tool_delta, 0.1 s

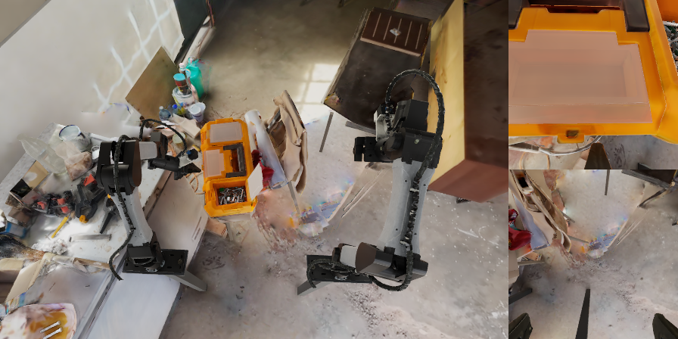R 325 676 416, 3 87 49, 100 -1 -4, 93. L -241 999 528, 76 64 7, 11 -2 -99, 0. Camera 1000, -1 88 47, 100 1 0

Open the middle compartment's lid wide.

R500500500500500500501 L502501503500499501500
